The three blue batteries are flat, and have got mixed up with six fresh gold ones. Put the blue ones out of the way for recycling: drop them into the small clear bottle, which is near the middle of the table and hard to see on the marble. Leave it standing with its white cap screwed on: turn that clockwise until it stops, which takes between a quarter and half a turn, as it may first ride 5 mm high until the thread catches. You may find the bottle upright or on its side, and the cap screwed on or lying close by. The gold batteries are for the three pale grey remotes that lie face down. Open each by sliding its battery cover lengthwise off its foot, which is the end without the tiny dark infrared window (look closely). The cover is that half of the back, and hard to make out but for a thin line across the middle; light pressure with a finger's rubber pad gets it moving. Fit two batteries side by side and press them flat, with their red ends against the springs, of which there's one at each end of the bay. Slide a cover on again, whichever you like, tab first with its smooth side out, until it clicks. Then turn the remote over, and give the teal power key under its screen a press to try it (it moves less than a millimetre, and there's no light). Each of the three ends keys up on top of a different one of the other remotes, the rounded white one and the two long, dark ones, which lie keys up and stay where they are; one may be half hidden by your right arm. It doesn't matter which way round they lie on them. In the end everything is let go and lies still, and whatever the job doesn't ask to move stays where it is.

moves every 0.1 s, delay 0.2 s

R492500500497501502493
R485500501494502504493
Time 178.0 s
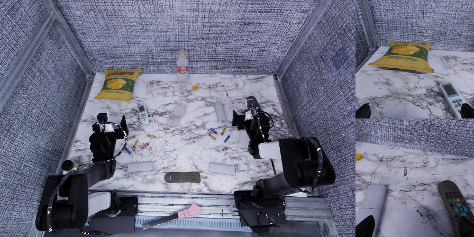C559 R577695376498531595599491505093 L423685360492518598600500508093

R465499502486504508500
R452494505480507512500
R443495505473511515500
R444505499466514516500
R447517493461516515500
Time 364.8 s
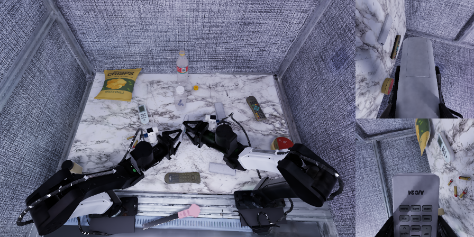C559 R503678344419517556505597477044 L500674333573515566499403523045

L500501500499500501517
R502498502
R502497503
R502497502
R501497502
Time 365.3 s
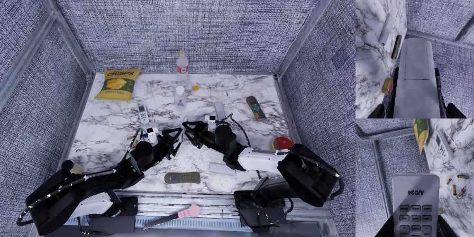C559 R503679344419518555505597476044 L500675333573516566499403524063

R501498501
L494497494
L488496488
L475498481498501503500
L465509477494501508500
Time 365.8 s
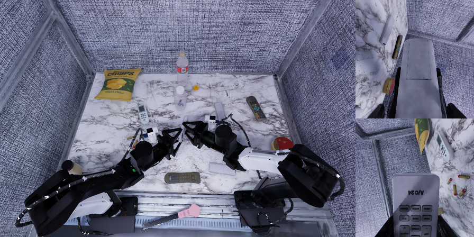C559 R503678344419518555505597476044 L500674333573515566499403523063

R507503504500499496490 L466520491487501515500
R514507508500498492490 L473532506481501521500
R530509516501494485490 L482547516475503528500
R540511520502490479490 L486550516473505529500
R548514522502487473490 L485549513473506528500
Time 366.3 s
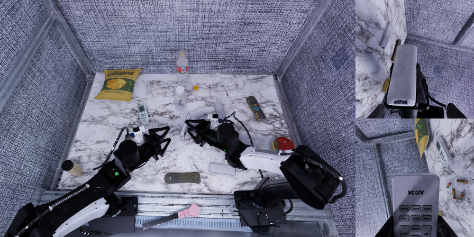C559 R507678347420520557507597476044 L488669332570523567505404528063

R549520518501483469490 L484542511474506527500
R549528513498480467490 L483540511475506526471
R551532510496479467490 L481540510475506526471
R551537508494479467490 L479540509474506526484
R552539507493479467490 L478539509474505527500
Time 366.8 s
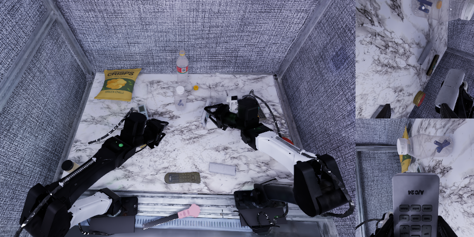C559 R531677363428540556538591483044 L484679344557562554534422553043

R552536506493479467490 L477537508474505527500
R553533507494479468490 L475537507474504527500
R555531508494480468490 L471537507474503528500
R557531509494482468490 L469537506473502528500
R558531510494483468490 L468536505473502529500
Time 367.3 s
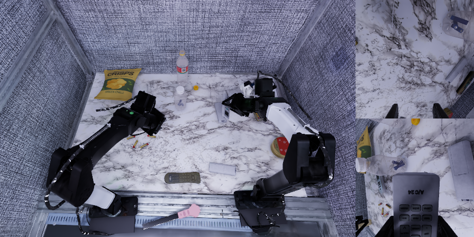C559 R558684377444570545576565492044 L480688355536588531556453568035

R559530511494483468490 L467535504473502529500
R560529512494484468490 L468531499475502526500
R561528514494485468490 L470528494477502523500
R560527514493486468490 L474521486482501517500
R559526515493486469490 L479516483487501513500
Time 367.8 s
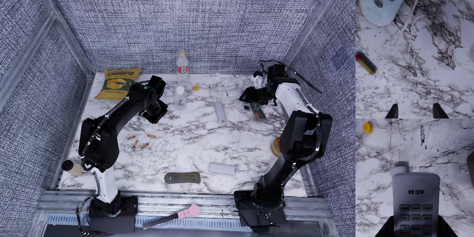C559 R580689388468586540594534504044 L475696365513598512566482573035

R547531509493488475490 L482513482489501509500
R536535503492491480490 L485512486491501507500
R520542496492494488490 L487511488493500506500
R509544496493496493490 L488511490493500506500
R503541495494497497490 L490511491494500505500
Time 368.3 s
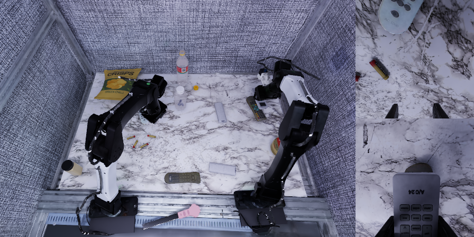C559 R600696395493593536599502515044 L472698364505600505567493574035

R500539493494498499490 L493510493495500504500
R499534492494499500490 L496506496497500502500
R498531492494499500490 L498502497
R498526491494499501490
R498523490494499501490
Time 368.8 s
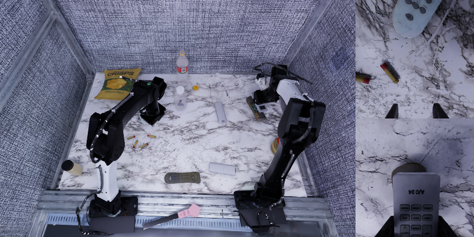C559 R602705396497593536598496518044 L469700362500600500568500574035

R497521489493500501490
R497520489493500501490
R497519488492500501490
R497520488492500502490
R497518488493500502490
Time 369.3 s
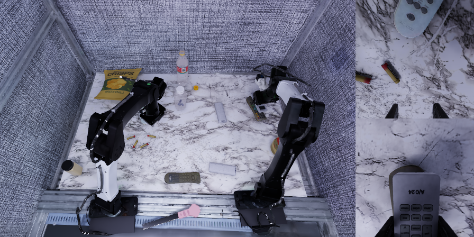C559 R602706397497593537598496518044 L469700362500600500568501574035

R497513489494500501490
R498505493496500501490
R498500498
hold
hold
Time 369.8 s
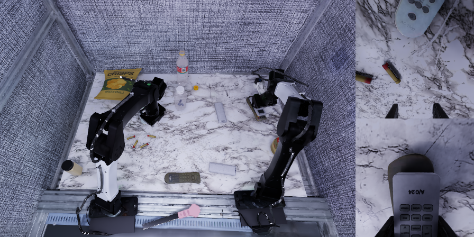C559 R602711394496595532598498518044 L469701361499600499568501574035

R499499501500500500523
R500498501500500500523
R500499501501500500516
R500498503
R500499503
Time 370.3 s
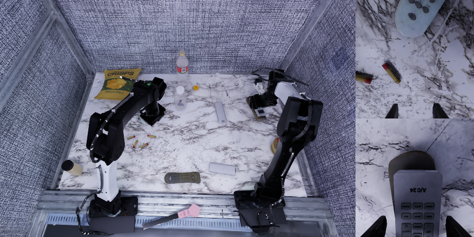C559 R602711393496595530598499518066 L469701361499600499568501574035

R500499502
R501499502
R500499502
R500495501
R499491500
R501487495
R502483490
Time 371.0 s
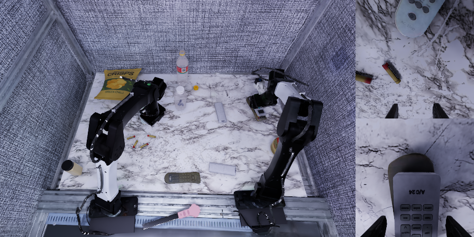C559 R602711394496595531598498518066 L469701361499600499568501574035

R502483486
R503482484
R503484486
R502488489
R500491492
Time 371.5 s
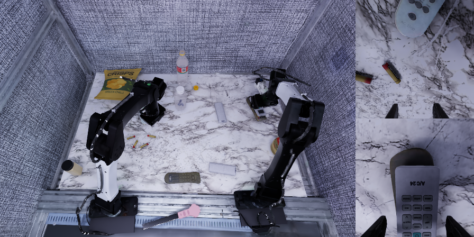C559 R602708392496595531598498518066 L469701361499600499568501574035

R499493492
R500492493
R500492493
R500491495
R500493497
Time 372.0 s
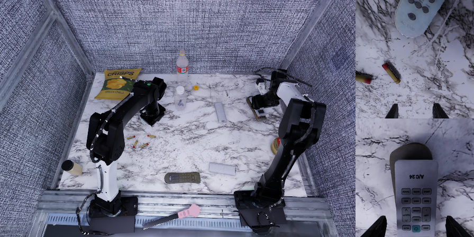C559 R602708390496595531598498518066 L469701361500600499568501574035

R499497498
R499501498
R499503499
hold
hold
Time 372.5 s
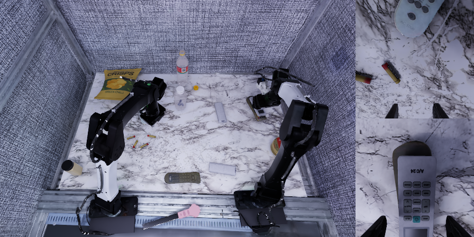C559 R602706389496595532598498518066 L469701361500600499568501574035

hold
R501501500500500500460
R501502500500500500460
R501502500500500500460
R501502500500500500473
R501501501501500500486
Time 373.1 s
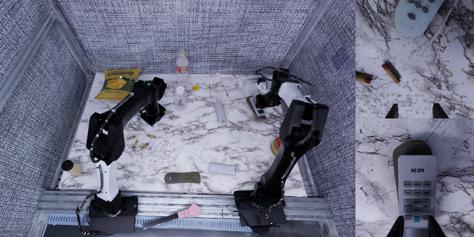C559 R603706389496595532598498518020 L469701361500600499568501574035

hold
R501502501
R500502502
R500502502
R500503502
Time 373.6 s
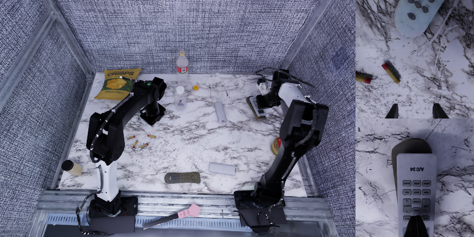C559 R603707389496595532598498518000 L469701361500600499568501574035

R500502501
R500502501
hold
hold
hold
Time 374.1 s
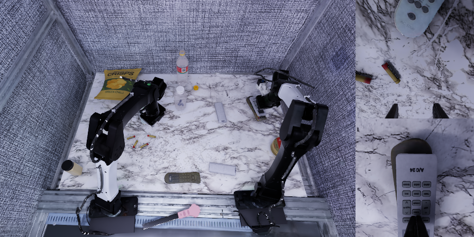C559 R603707389496595532598498518000 L469701361500600499568501574035

R500503501
R500504501
R499506500
R499507500
R499511495496500501500
R498514491494500501500
R498520484490500501500
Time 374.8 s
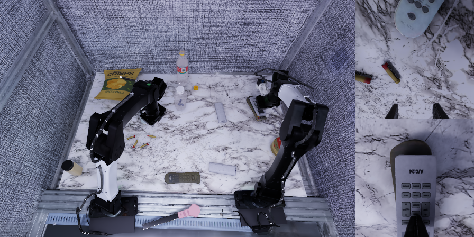C559 R603708390496594533598498518000 L469701361500600499568501574035

R497526478487500501500
R497531473485500502500
R497535469483500502500
R496541463480500502500
R495546457476501502500
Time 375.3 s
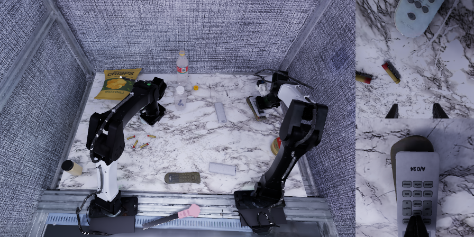C559 R603708389495595532598499518000 L469701361500600499568501574035

R495551452474501502500
R494555447471501502500
R494554448472501502500
R494554448472501503500
R494554448472501503500
R493554448472501503500
R493554448472501503500
R493554448472501503500
R494554448472501503500
R494554448472501503500
R494548453474501502500
R495543458477501502500
R495534466481500502500
R496526473485500501500
R497518480489500501500
R499509488492500500500
R500501495496500500500
R501493502500500500500
R501492505
R500491509502500499500
R500492509
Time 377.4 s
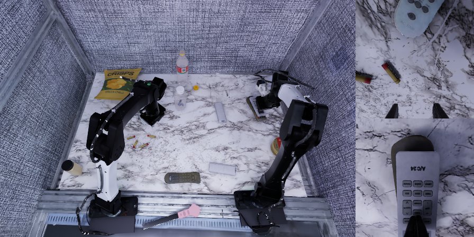C559 R602708388495595531598499518000 L469701361500600499568501574035

R500496506
R500500505
R500503505
R500505505
R500508504
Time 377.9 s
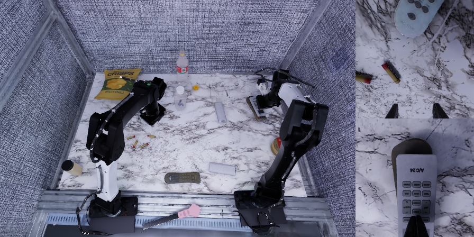C559 R603707389495595532598499518000 L469701361500600499568501574035

R499513497497500500500
R498518491494500500500
R497523484490500501500
R497527479487500501500
R497530475485501501500
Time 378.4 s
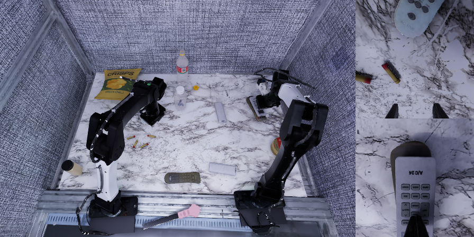C559 R603708390495594533598498518000 L469701361500600499568501574035

R496534471483501501500
R496539465480501501500
R495544459477501501500
R494550453474501502500
R493556446471501502500
R492559442469501503500
R492563437466501503500
R492563437466501503500
R492563438466501503500
R492563438466501503500
R492563438467501503500
R492563438467501503500
R492562438467501503500
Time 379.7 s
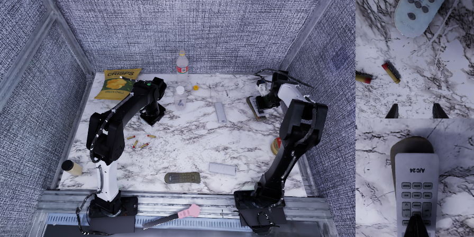C559 R603709389495595531598499519000 L469701361500600499568501574035

R492561439467501503500
R492561439467501503500
R493557444470501502500
R493553448472501502500
R494547455475501502500
R494540461479500502500
R495535468482500502500
R496528474485500501500
R497522481489500501500
R498516488492500500500
R499509494496500500500
R500503501499500500500
R500493504500500499500
R500483506502500499500
R496472504503500500500
R492463501504500500500
R472467493512501502500
R454474487521502504500
R436485483527503506500
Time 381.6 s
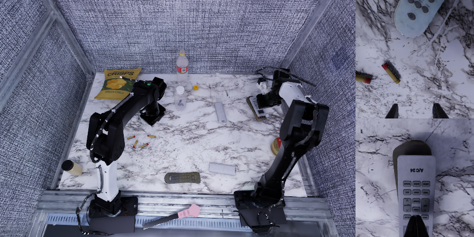C559 R602703389495594534598498518000 L469701361500600499568501574035

R431489490532504507500
R434487501536506507540
R437483505539507508540
R440479508540509508540
R442477508541510509525
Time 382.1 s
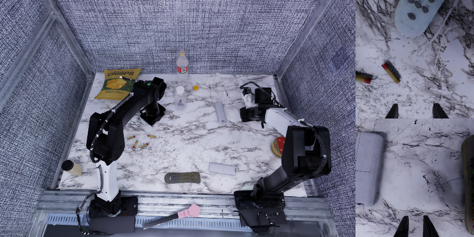C559 R576705375489583555598499521027 L469701361500600499568501574035

R456484512536511508516
R470491515531512508500
R488497520523512507500
R498503519517510506500
R501495516513508505500
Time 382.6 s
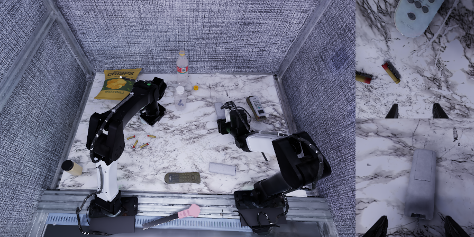C559 R554711372487559579598497518063 L469701361500600499568501574035

R500488514511506504500
R500486511509505503500
R500489508506504502500
R501493505504504502500
R501495504503504501500
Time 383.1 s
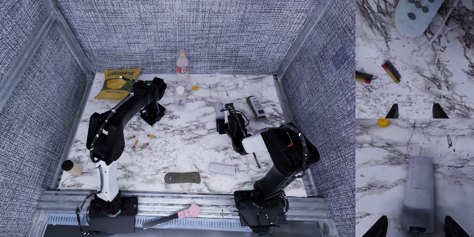C559 R554711374488552584599498515063 L469701361500600499568501574035

R500496504503503501500
R500498502
hold
hold
hold
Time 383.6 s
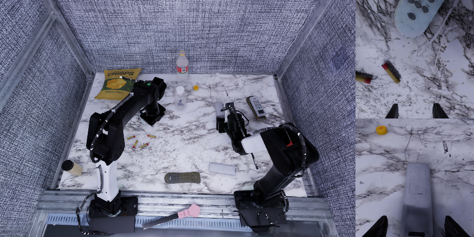C559 R555709376491549587599499511063 L469701361500600499568501574035

R499502500
R499502499
hold
hold
hold
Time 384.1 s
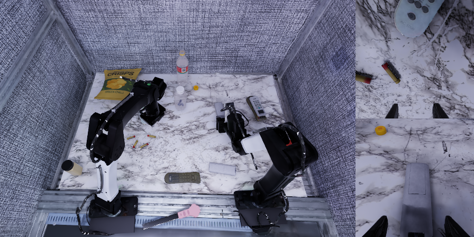C559 R555709376491549587599499511063 L469701361500600499568501574035

hold
R500505503
R500510507
R499516509
R499516512501499501500
R498510512503499502500
R498505511505498502500
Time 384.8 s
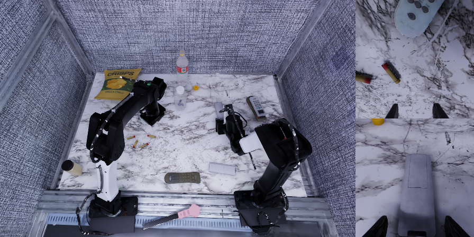C559 R555715375491552585599498511063 L469701361500600499568501574035

R498498510505499502500
R499497507503499501500
R500497505
R500497505
R500497505
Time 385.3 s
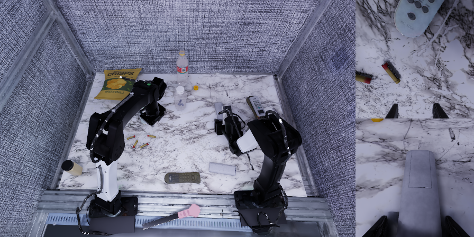C559 R554718377491550586599499511063 L469701361500600499568501574035

R500497505
R501498504
R501499502
hold
hold
hold
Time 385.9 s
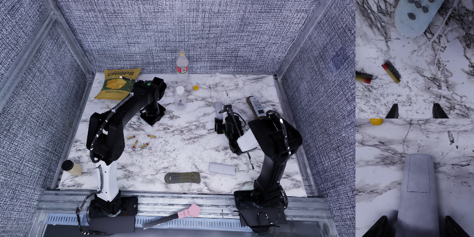C559 R554718378490549587599499512063 L469701361500600499568501574035

hold
hold
R500501500500500500460
R500501500500500500460
R500500500500500500476
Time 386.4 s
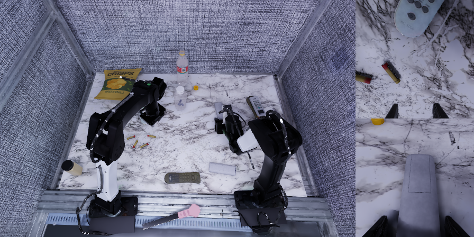C559 R554718378490549587599499512044 L469701361500600499568501574035

R500501500500500500476
R500500500500500500476
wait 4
R500492500 L500500501
R500484500 L500499501
R491471491500496500490
R482458484501493501490
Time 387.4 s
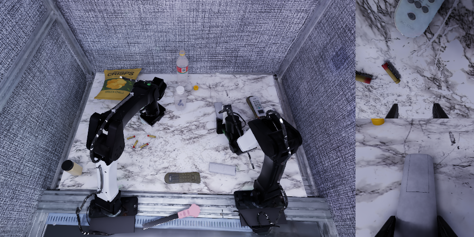C559 R554718378490550586599499512044 L469701361500600499568501574035

R466465472501486501490
R453484458499481500490
R449506448496478497490
R450513446496478497490
R450504450499478498490
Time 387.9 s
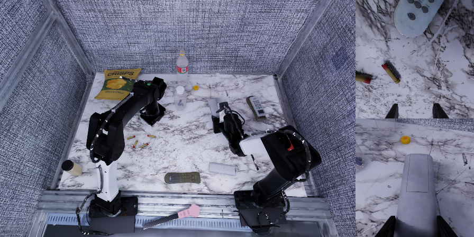C559 R541706369474548584596500529044 L469700362500600499568501574035

R449495454501479501490
R448492455502479502490
R449493454502479502490
R451495453501479501490
R451496454501479501490
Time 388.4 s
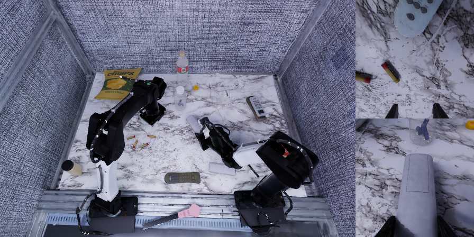C559 R521709353454551573584499554044 L469700362500600500568500574035

R459501462501482501490
R465505471501485501490
R476512483501491502490
R483513491502494503490
R487510496503497505490
